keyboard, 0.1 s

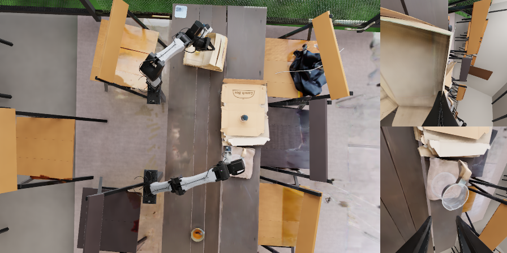R 235 1790 -166, 29 96 0, 96 -29 -3, 46. L 140 1808 509, 80 57 -19, 56 -82 -11, 2. Camera 1987, 0 100 3, 100 0 0

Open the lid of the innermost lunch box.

L> r1 x2
